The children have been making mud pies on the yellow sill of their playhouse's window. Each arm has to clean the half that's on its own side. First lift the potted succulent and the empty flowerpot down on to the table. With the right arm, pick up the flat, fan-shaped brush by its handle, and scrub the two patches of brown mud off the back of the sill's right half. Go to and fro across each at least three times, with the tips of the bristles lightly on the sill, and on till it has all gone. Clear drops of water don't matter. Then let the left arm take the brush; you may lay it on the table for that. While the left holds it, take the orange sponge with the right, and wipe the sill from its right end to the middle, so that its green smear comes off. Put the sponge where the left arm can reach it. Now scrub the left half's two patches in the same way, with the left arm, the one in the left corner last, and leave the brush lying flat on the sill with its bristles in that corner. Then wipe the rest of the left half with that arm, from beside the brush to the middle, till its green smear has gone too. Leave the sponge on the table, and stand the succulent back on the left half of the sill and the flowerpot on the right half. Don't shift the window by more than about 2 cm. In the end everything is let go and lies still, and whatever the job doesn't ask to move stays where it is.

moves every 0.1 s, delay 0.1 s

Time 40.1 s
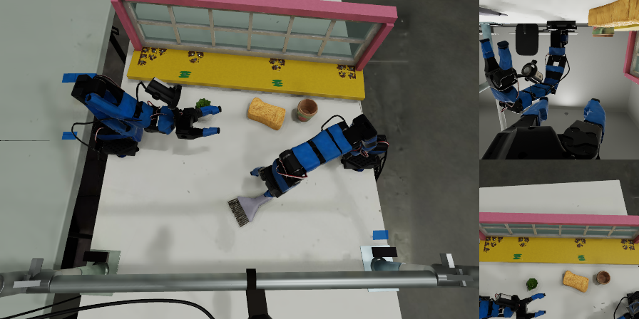C570 R518649284481598489549500413051 L490634319600506493493503400048

R502506494
hold
hold
hold
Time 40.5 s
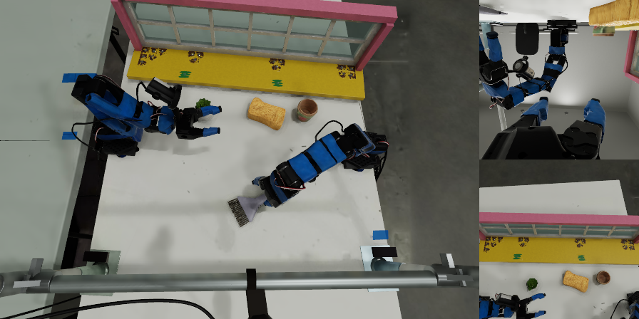C570 R519651281483598489546498411049 L490633319600505493493503400048

R499509500501499499500
R497516500501497499500
R496522500502498498500
R496523500
R496521502501500499495
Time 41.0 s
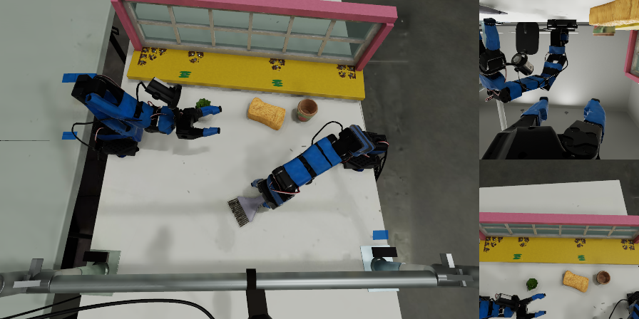C570 R518658281486599491547498412049 L490633319600505493492503400048

R497516503501500499495
R497510504500501499487
R496506505500502500489
R496502504500501501460
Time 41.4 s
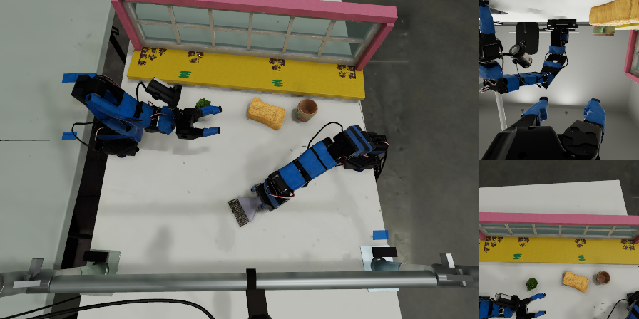C570 R518663281488599492547498412039 L490633319600505493492503400048

R498502502500500500464
R499502501500500500477
R500502501500500500482
R500502501500500500482
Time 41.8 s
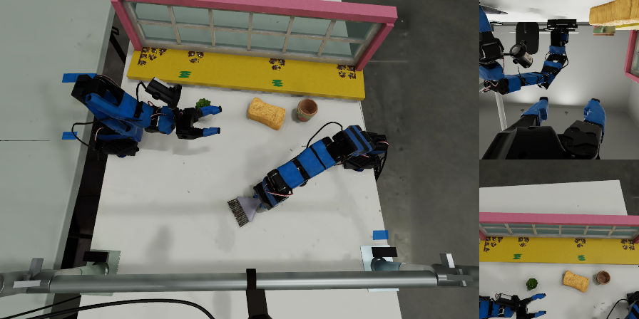C570 R517663282486599491546498411019 L490633318600505493492503400048

R499502500500500500482
hold
R501502501
R501502501
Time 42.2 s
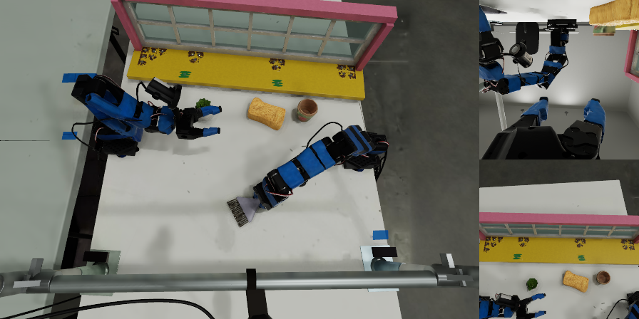C570 R517663281486599491546498411019 L490633318600505493492503400048

hold
R500491502500499501490
R500482502499498502490
R496474505498490509490
R491468507498482516490
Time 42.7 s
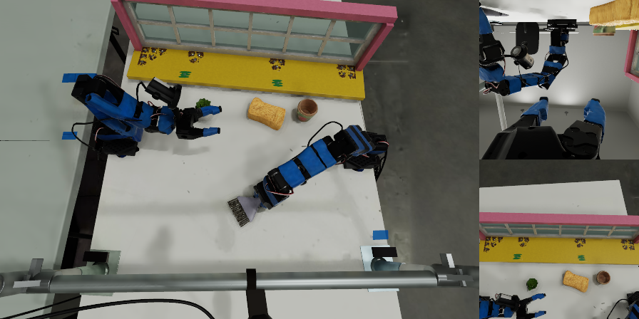C570 R517661282485599491551499414019 L490633318600505493492503400048

R487471513500473522490
R486474518505465526490
R487477521509466527490
R488478521512468528490
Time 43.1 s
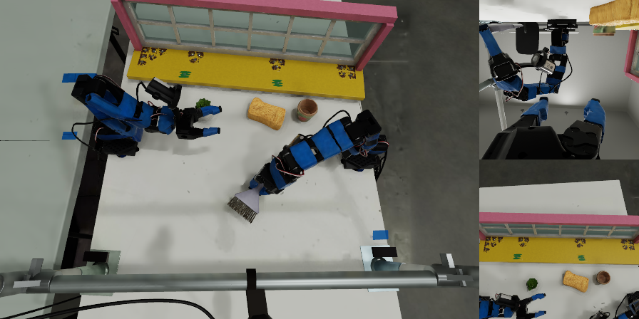C570 R513652287465592483581521445019 L490633318600505493492503400048

R489479520516470528490
R490480521518474527490
R490481521522474527490
R491482522525477526490
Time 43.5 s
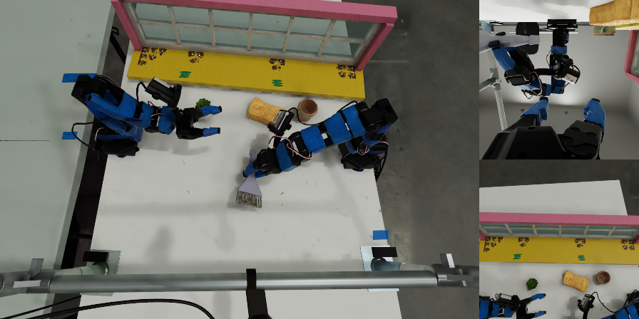C570 R510646294441578482580560496019 L490633318600505493492503400048

R492482521527479526490
R493483521530481526490
R494483522533483525490
R494484523535486524490
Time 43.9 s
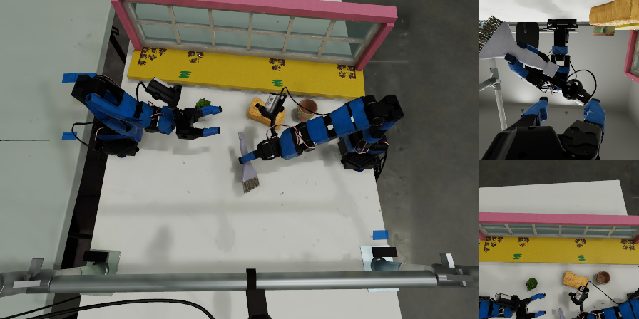C570 R508642302421560488548573549019 L490633318600505493492503400048

R495487522535489522490
R497490522537491519490
R498492521538493517490
R498492521538496516490
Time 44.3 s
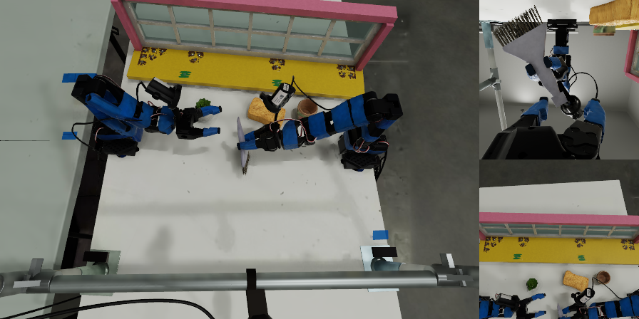C570 R506639310407536499515543589019 L490633318600505493492503400048

R498493517532498513490
R499493515526500510490
R500495508514500506490
R500496503503501503490
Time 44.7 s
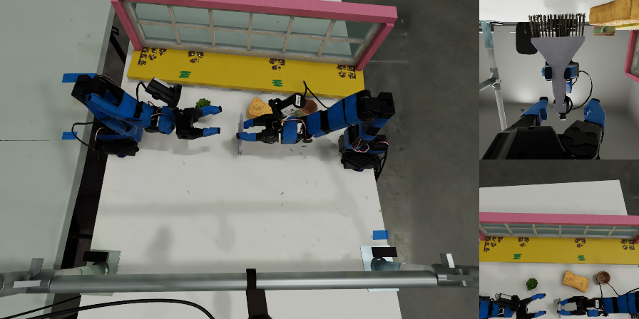C570 R506639316402519507508503600019 L490633318600505493492503400048

R499496500
R499496500
R499495500
R500495500
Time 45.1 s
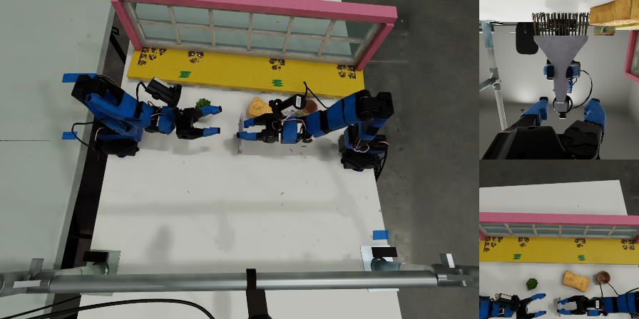C570 R506639316402519507508502600019 L490633318600505493492503400048

R500496500
R499497500
R500498501
hold
hold
